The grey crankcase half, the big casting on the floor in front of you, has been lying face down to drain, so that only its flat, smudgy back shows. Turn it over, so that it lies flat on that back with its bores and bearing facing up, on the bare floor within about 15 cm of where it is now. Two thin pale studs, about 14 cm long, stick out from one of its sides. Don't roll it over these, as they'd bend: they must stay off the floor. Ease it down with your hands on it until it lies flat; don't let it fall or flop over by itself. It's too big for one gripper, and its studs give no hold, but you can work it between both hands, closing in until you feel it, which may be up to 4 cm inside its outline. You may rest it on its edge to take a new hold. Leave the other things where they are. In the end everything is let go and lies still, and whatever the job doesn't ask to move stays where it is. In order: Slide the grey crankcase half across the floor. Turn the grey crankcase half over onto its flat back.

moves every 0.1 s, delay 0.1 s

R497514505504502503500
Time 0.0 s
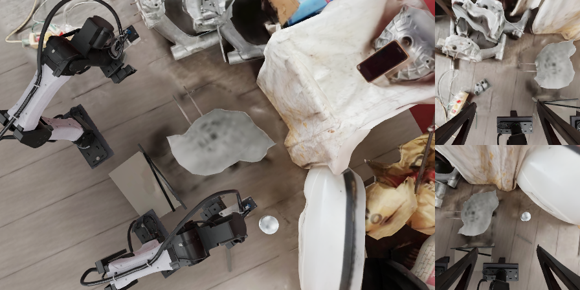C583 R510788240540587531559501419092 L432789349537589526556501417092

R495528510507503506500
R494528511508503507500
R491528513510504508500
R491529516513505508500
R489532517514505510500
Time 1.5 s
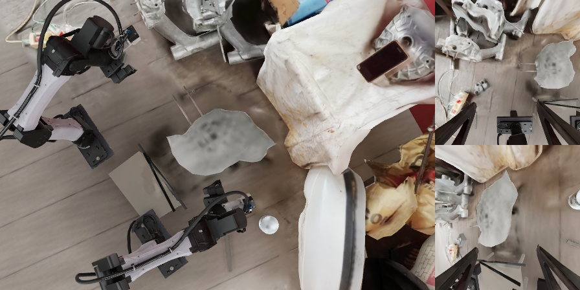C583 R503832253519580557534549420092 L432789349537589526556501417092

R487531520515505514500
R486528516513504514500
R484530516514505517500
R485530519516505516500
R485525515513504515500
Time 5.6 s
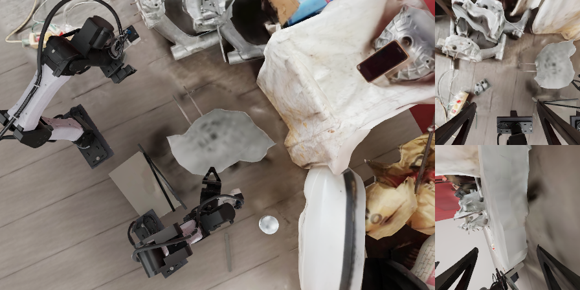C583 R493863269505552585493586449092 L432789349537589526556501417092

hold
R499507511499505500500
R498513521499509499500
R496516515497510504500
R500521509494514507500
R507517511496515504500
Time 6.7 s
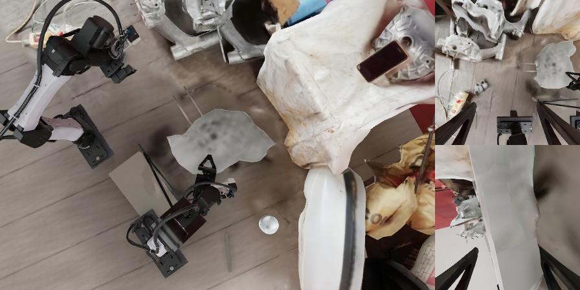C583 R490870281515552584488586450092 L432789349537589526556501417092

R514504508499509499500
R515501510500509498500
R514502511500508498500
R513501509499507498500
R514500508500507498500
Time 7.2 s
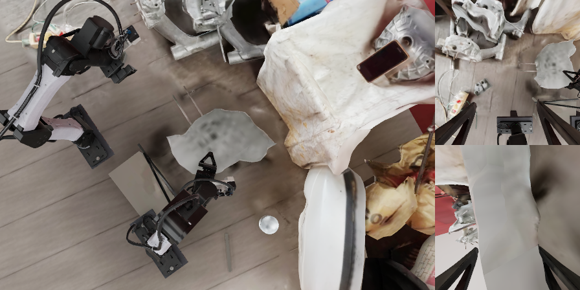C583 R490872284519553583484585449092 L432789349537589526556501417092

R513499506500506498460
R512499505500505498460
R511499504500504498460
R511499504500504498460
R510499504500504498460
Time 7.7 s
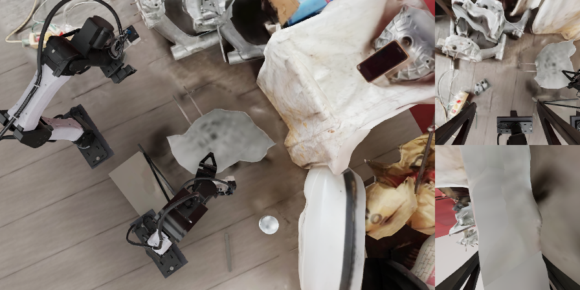C583 R491872284521553582483585450073 L432789349537589526556501417092

R510499504500504498490
R510499504500504498490
R510499504500504498490
R510499504499504498490
R510499504499504498490
R511498504500504498490
R511499504500504498490
R510499504500504498490
R510499504499504498490
R510499504499504498490
R510499504500504498490
R511498504500504498490
R510499503499504498490
R508490506502501496490
R505482508505498494490
R509474512507494492490
R512466515509490490490
R513464518509484489490
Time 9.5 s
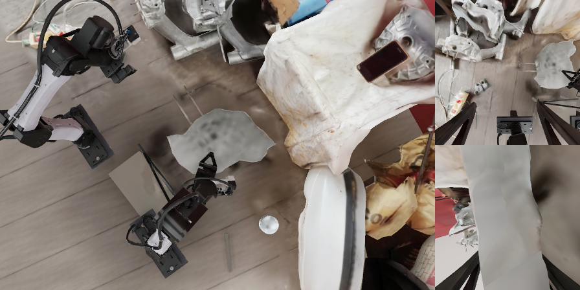C583 R491872285521553582483585450073 L432789349537589526556501417092

R514464520510479488490
R514466522511475488490
R513467523511472489490
R511468524512469490490
R509469524512467490490
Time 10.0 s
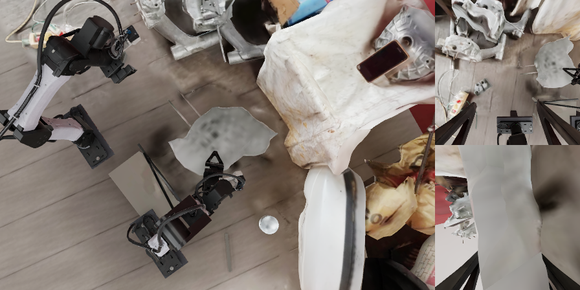C583 R496872286505555583492583445073 L432789349537589526556501417092

R507470524513466491490
R505471525515464493490
R502472527516464494490
R501472527517464495490
R500473527517465496490
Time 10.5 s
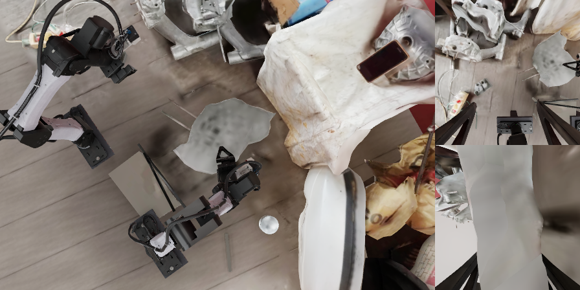C583 R501871290478557579508582443073 L432789349537589526556501417092

R501473528519466497490
R502473529519469497490
R503473531520471497490
R503478531519473496490
R502483532518474496490
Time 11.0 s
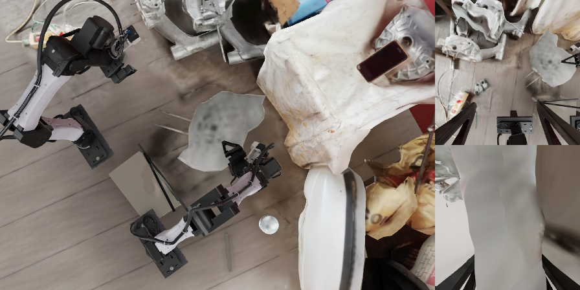C583 R504871295448556565523582448073 L432789349537589526556501417092

R501488531517476496490
R501493529515478495490
R501498525513480494490
R500502521512482493490
R500501517511486493490
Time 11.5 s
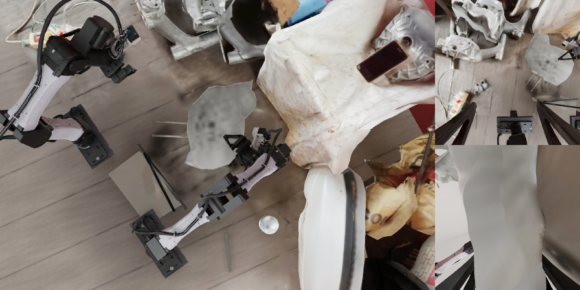C583 R506872301431552550532584457073 L432789349537589526556501417092

R500501512511490493490
R499500510510492493519
R499500509510493493519
R499500508509493493516
R499499504505496497500
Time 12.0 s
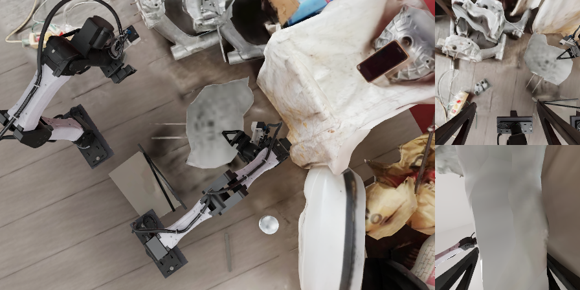C583 R505872304429552548538585465090 L432789349537589526556501417092

R502499502504498498500
R503500502503499498500
R508497497506504502500
R512494492508509506500
R510492488510515509500
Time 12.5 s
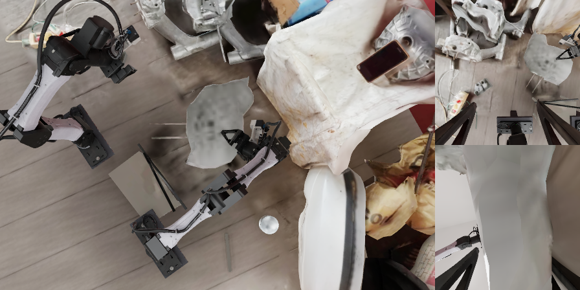C583 R505873304429551549540586468090 L432789349537589526556501417092

R510488485512519509500
R507479486511521508500
R504476487510521508500
R500474489509522510500
R498474488509523512500
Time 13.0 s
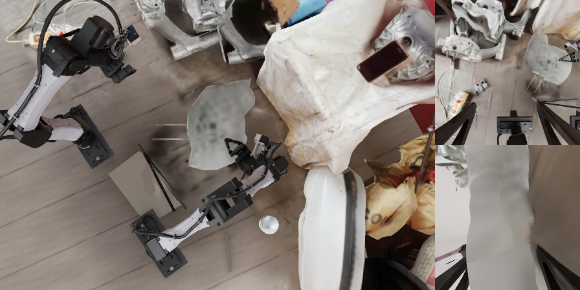C583 R507876299441539571530592475090 L432789349537589526556501417092

R495475486507523514500
R493478483505523518500
R490482482503522521500
R488485483501519524500
R487489485499515525500
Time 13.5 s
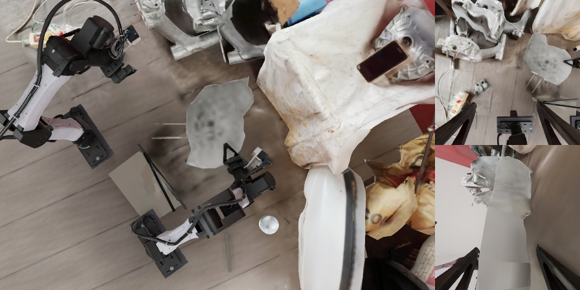C583 R507872296466524591530594487090 L432789349537589526556501417092

R491491488499513522500
R494495489499512518500
R495503489498512517500
R495510488498513516500
R498510490497511514500
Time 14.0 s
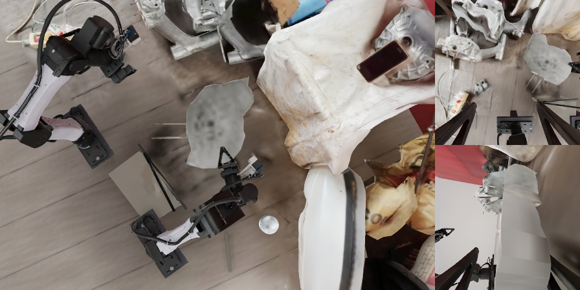C583 R503867293477513596519598491090 L432789349537589526556501417092

R500509493496508512500
R503506496497505508500
R504504497498504504500
R503504497498503503500
R503503497498502502500
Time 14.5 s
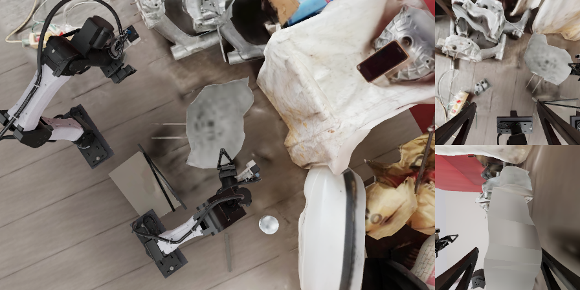C583 R503869291482513597509599488090 L432789349537589526556501417092

R502503497498502502500
R502502497
R503501497
R503501497
R503501497
R503501497
R503501497
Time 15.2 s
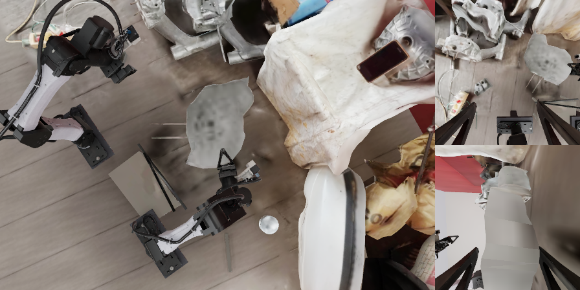C583 R503869291482514597507599487090 L432789349537589526556501417092

R503500497
R502499498
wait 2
R501498500
R501498500
R501498500
R501498500
R501498500
R501498500
R501498500
R498500504498506498500
R495501508495512498500
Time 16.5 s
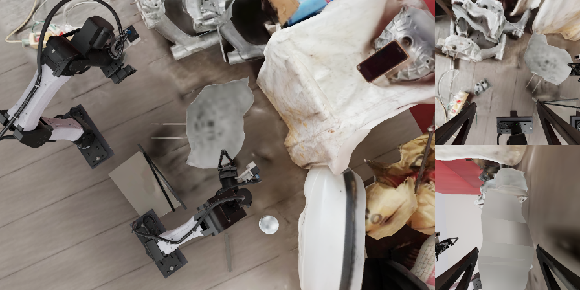C583 R503870290484515598506599486090 L432789349537589526556501417092

R496502513494515499500
R499501516494515500500
R505499515495515500500
R507498513496514499500
R508497512497512499500
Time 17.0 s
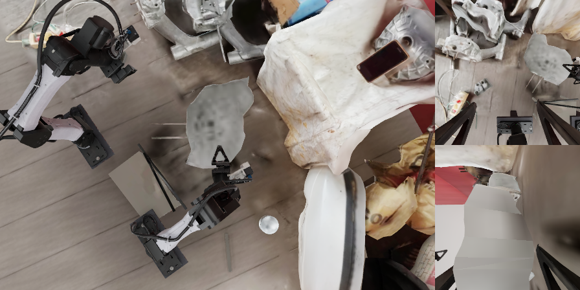C583 R500873293498524597504597476090 L432789349537589526556501417092

R507497512498511499500
R506495510499508499500
R504495509500505500500
R504494507501503500500
R502494506
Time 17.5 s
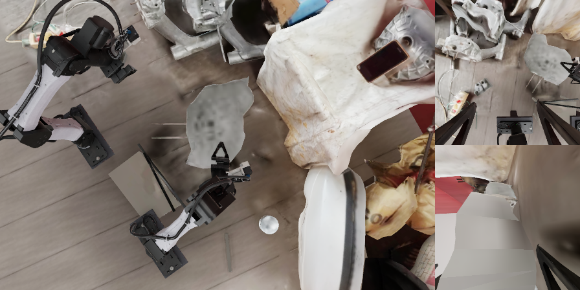C583 R502874296508528596502596472090 L432789349537589526556501417092

R501493506502501500460
R500493507502500500460
R498499505500500501460
R498500505500500502460
R498500505500500502460
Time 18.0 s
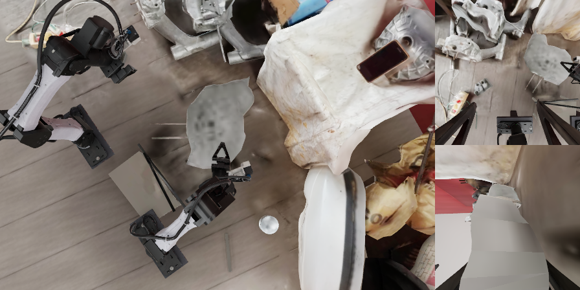C583 R503872296510527596504596473069 L432789349537589526556501417092

R498500505500500502460
R498500505
R498500505
R498500505
R498500504
R498500504
R498500504
R498500503
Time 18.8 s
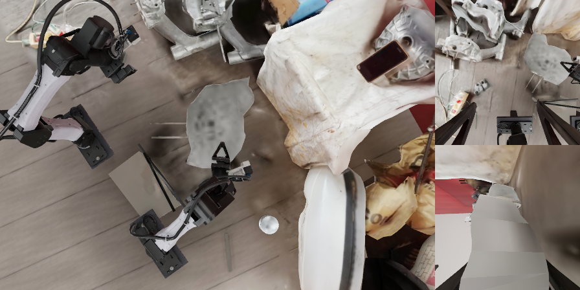C583 R503872297510527596504596473069 L432789349537589526556501417092

R499500503
R499500503
R499500503
R499500503
R499500503
R498500503
R499500503
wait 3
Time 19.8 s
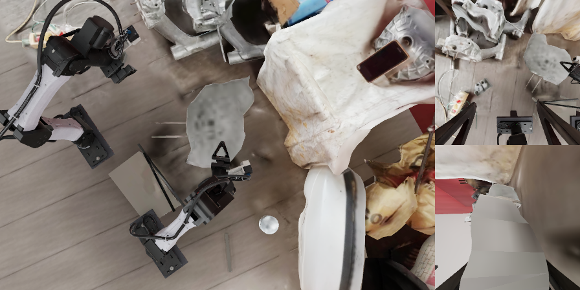C583 R503872297510527596504596473069 L432789349537589526556501417092

R501489504500497498490
R503478506499495494490
R506468508500493490490
R507463509501492487490
R508459510500490485490
R509453511500488483490
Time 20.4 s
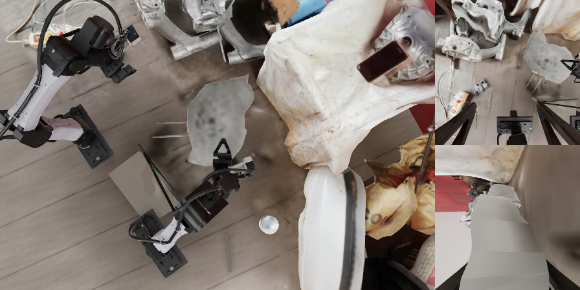C583 R504869299507535594507593465069 L432789349537589526556501417092

R510451511500486482490
R511449511500485481490
R512449511501485481490
R512449511502485482490
R514448511503486482490
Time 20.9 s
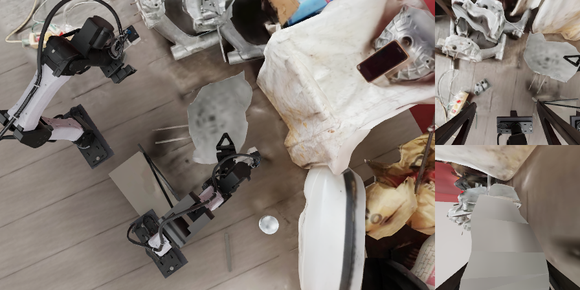C583 R507861301500549587520585452069 L432789349537589526556501417092

R516447512504486481490
R518446512504486481490
R520445513505487480490
R522444513505487479490
R524443514505487479490
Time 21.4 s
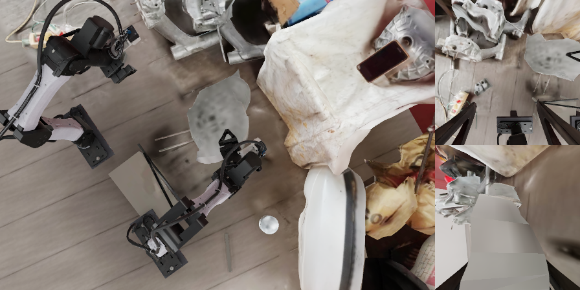C583 R509855303493561579533576444069 L432789349537589526556501417092

R527441514505488478490
R529441515505488478490
R531441516506488477490
R534441517506488477490
R535442519507487477490
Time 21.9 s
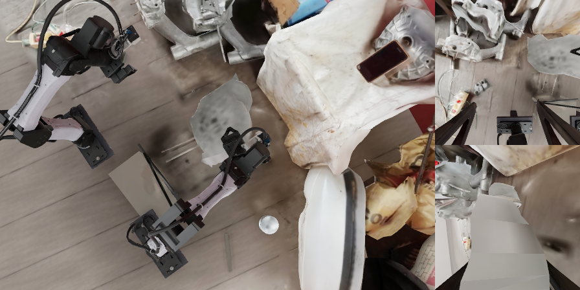C583 R512849303491573567547563438069 L432789349537589526556501417092

R535442521507486478490
R536442521506486477490
R536441521506485476490
R537441520505485474490
R538440519504484473490
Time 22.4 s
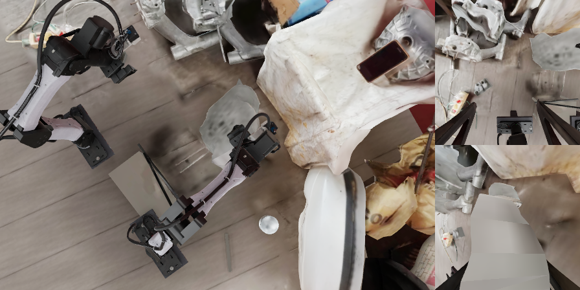C583 R519844303494584554563544437069 L432789349537589526556501417092

R537443518503484473490 L509505504499501499488
R537446516502484472490 L517509508499502498488
R535448514501484472490 L524514511498503498483
R532450513500483472490 L527519510496504499488
R529452511499484472490 L528519510495505498483
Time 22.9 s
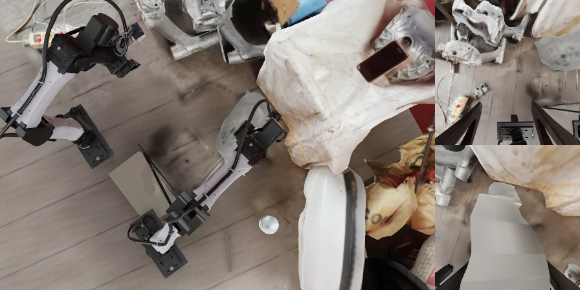C583 R527840303504592538578521441069 L435790352539588527555501417074

R529454509499484471490 L528518509495505498488
R529454507497486471490 L528518508495505497483
R530454504496487470490 L529518508496505497488
R528459501495488472490 L529518508496505497483
R526464499494489475490 L529518507495506498488
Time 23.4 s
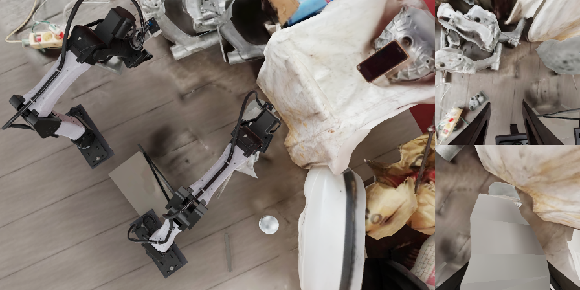C583 R529840302518596523590494456069 L447796358544587522551496414043

R522472496492490479490 L528519507495506498483
R517480495491491482490 L529517509496506497488
R514487493490492484490 L530513509497506496483
R514494488488493486490 L528510507498506496488
R516497485489494488490 L523505505499505497495
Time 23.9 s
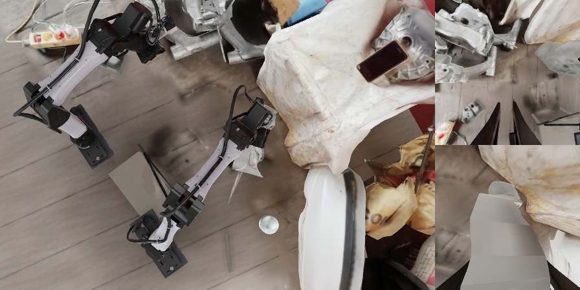C583 R528840302526595515592479467069 L457805362546588515548491413014

R513497488492496492490 L519500504500505496488
R510498492494497495490 L517496505501504496488
R509498495496498496490 L516496505501504496500
R510497499498498497490 L516497504501504496500
R509497502500498498490 L515497504501504497500
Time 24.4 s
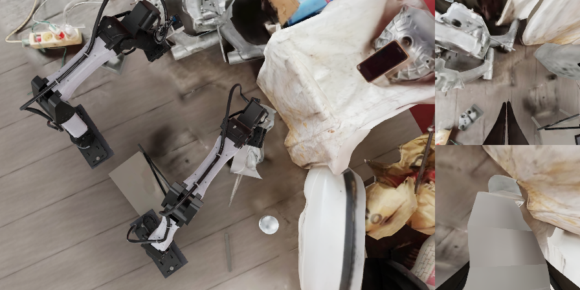C583 R526841301527596509593477471069 L461808364547587513546488412000

R507497506502498498490 L514497503500504497500
R505497509503498499490 L514496503501503497500
R503497511504497500490 L513497503501503497500
R504497511504497500490 L512495503501503497500
R505497510503496500490 L510495502501503497500
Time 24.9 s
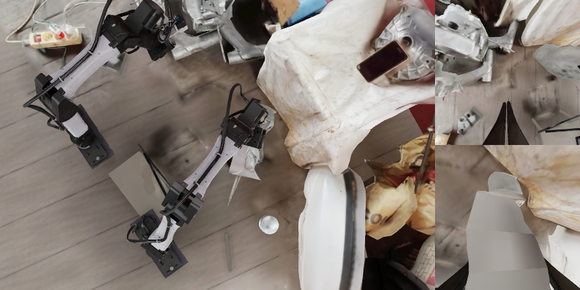C583 R526841300526596507592478469068 L464809365548587512544488411000

R505497510503496499490 L509494502501503497500
R505497510503496499490 L508494501501503497500
R505497509503496499490 L508494501501503497500
R505497509503495499490 L508494502501502497500
R505497509503495499490 L508494502501502497500
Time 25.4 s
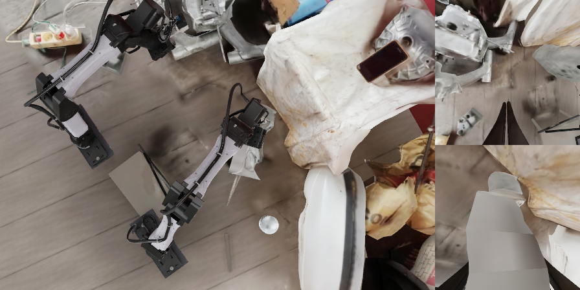C583 R526841300526596507592478469068 L464809365548587511544487411000

R505497509503495499490 L508494502501502497500
R505497509503495499490 L508494502501502497500
R505497509503495499490 L508495502501502497500
R505497509503495499490 L507495502501502497500
R505497509503495499490 L506496501
R505497509503495499490 L505496501
R505497509503495499490 L505496501
R504497508503496499490 L505496502
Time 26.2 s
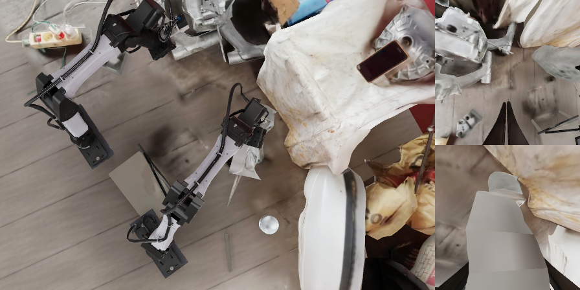C583 R526841300525596507593478470068 L465808365549586511543486411000

R503498507503498499490 L505497502
R503498506504498499490 L505497501
R503497506504499499490 L504497501
R503498506503499500490 L504497501
R502497504 L504497501
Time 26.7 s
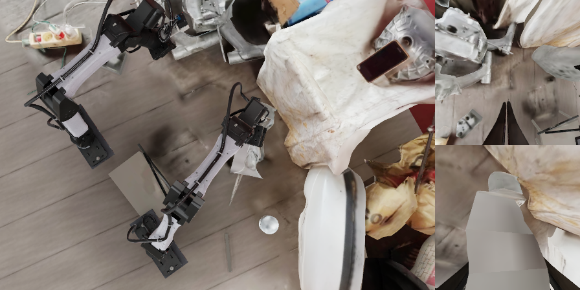C583 R526841301526596508593478472068 L465808365549586511543486411000

R502497504503499499490 L504497501
R503497504503499499490 L504497501
R502497504 L504497502
R502497504 L503498501
R502497504 L502499500
R502497504
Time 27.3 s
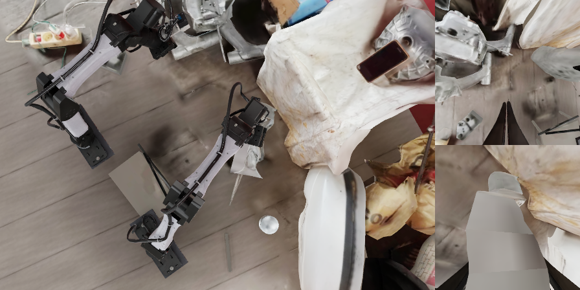C583 R526841301526596508593478472068 L466808365550586511542486410000

R502497504
R502497504
R502497503
R501497502
R501498501
R501498501
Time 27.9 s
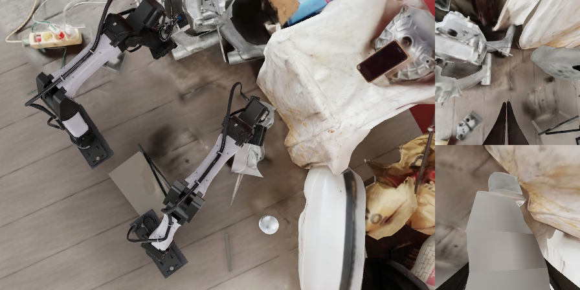C583 R526841302526596509594478473068 L466807365551586511542486410000

R501497501
R501498501
R501498501
R501498501
R501498501
R501498501
R501498500
R501498500
R500498499
R500498498
R500498498
R490499501498501495490
R480500504496500489490
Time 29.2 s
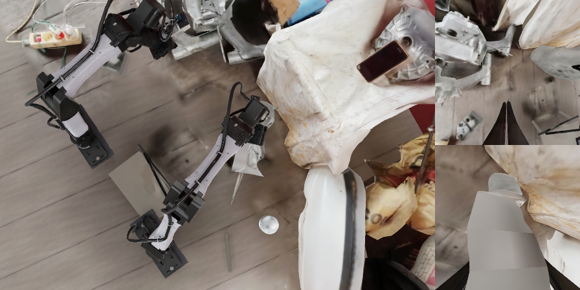C583 R527841303526596511594477473068 L466807365551586511542486410000

R469502506494500483490 L503500500
R464503505492502481490 L506501499
R463505501492504481490 L511502497500501500500
R464507499492504480490 L515503495499501501500
R467508497492504479490 L520504494498502501500
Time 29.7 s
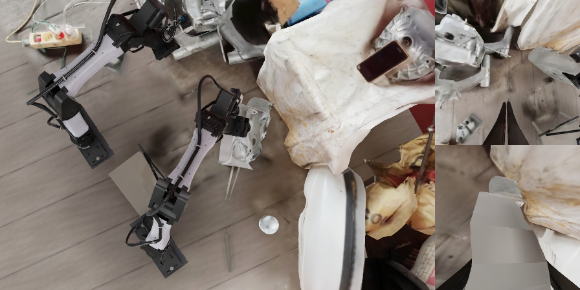C583 R516841309547588508587455477068 L469807364551585510540487409000

R470508497491504479490 L524505493
R477506495491504479490 L527509490497501501500
R483504494492504478490 L531512487496501501500
R489504492491505476490 L532515486496502501500
R495502490491505475490 L533516485496502501500
